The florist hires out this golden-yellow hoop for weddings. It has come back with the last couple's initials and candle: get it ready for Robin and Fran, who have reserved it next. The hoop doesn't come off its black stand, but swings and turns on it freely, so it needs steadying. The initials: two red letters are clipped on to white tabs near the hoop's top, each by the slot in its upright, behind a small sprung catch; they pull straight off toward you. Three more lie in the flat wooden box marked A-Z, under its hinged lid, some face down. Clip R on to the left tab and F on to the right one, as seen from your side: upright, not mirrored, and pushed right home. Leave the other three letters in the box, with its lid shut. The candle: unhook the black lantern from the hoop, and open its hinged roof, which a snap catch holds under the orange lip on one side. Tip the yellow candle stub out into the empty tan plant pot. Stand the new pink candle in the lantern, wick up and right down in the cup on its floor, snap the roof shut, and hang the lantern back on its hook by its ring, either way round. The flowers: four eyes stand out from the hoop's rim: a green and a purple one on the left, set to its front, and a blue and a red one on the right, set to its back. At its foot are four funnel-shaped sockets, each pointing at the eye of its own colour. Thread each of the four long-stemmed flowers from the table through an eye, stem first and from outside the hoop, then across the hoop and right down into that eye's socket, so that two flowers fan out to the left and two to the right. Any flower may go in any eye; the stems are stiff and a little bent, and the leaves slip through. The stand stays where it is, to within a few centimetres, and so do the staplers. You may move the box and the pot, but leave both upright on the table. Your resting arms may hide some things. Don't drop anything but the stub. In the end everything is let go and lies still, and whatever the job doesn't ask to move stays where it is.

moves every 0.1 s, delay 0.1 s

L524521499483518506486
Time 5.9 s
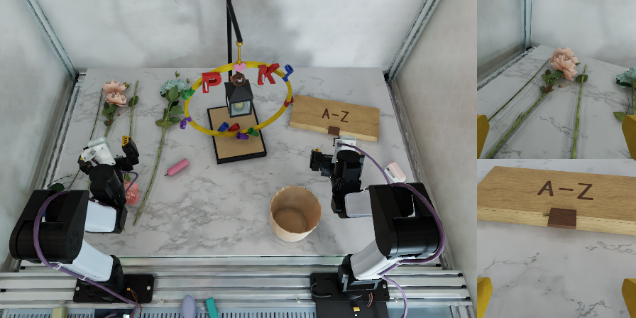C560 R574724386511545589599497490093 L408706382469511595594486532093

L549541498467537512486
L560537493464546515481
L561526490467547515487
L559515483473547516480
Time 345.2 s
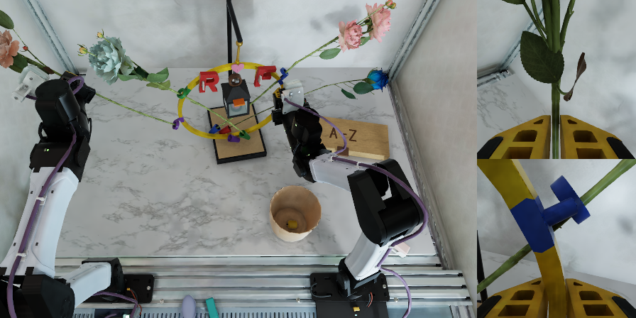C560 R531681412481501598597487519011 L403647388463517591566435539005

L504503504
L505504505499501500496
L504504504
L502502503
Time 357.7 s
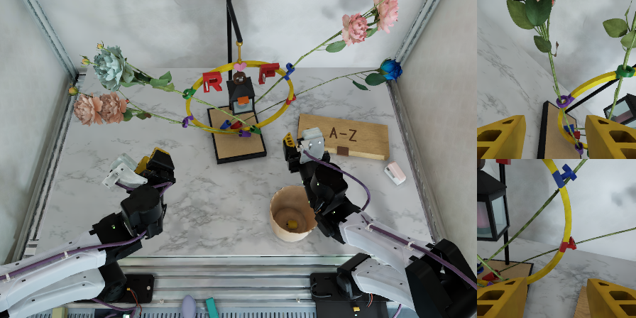C560 R539681375481502598597487519042 L449678357489509599571431514041

R500495500
R500495500
R500495500
R500495500
R500495500
R500495500
R500495500
R500495500
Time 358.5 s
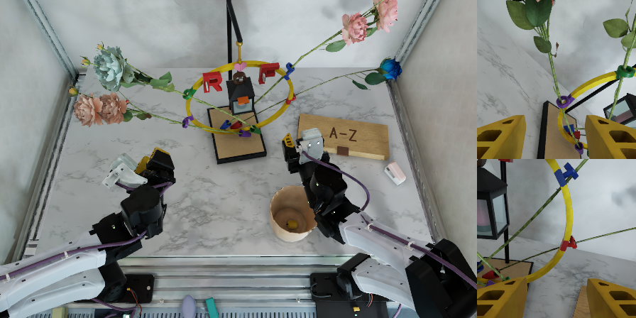C560 R539681375481502598597486519042 L449678357489509599571431514041

R500495500
R500495500
R500496500
R500496501
R500497501
R500497501
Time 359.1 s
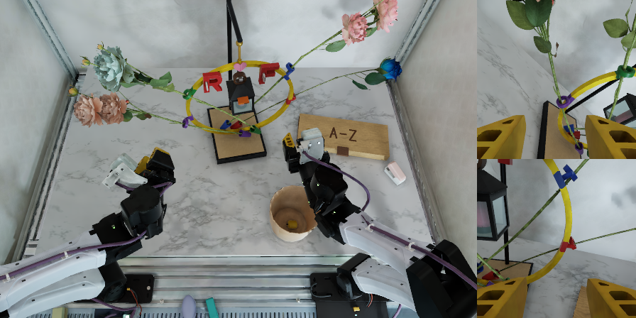C560 R539681375481501598597486519042 L449678357489509599571431514041

hold
hold
hold
hold
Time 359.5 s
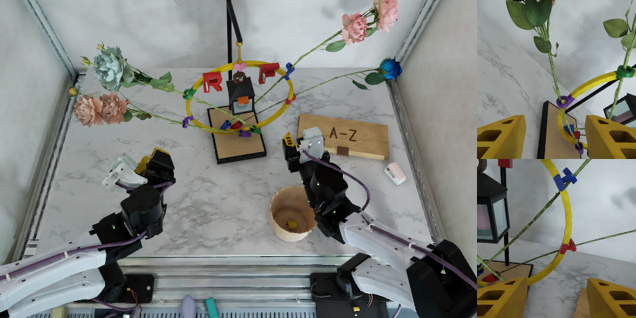C560 R539680375481501598597486518042 L449678357489509599571431514041

hold
hold
hold
hold
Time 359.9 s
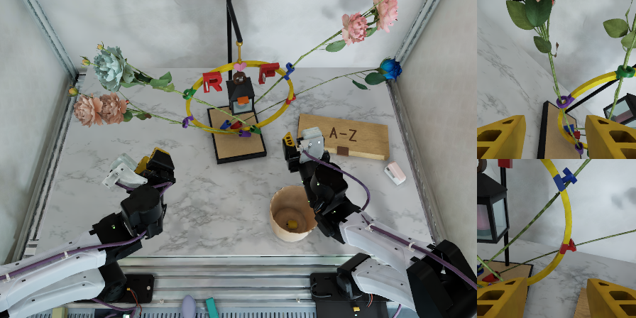C560 R539680375481501598597486518042 L449678357489509599571431514041

hold
hold
hold
hold
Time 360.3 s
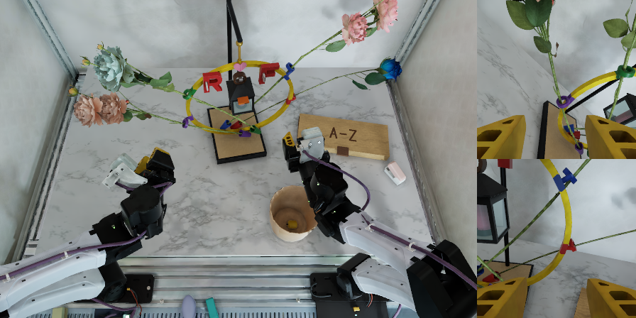C560 R539680375481501598597487518042 L449678357489509599571431514041

hold
hold
hold
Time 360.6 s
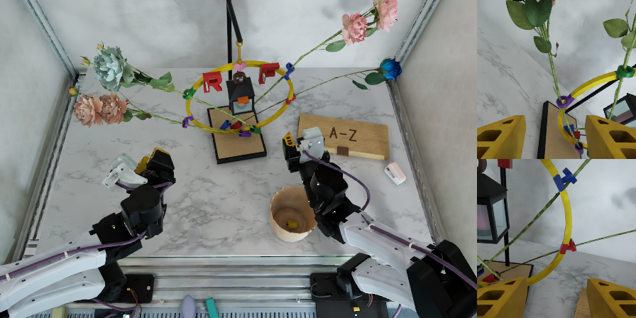C560 R539680375481501598597487518042 L449678357489509599571431514041

hold
hold
hold
hold
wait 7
done
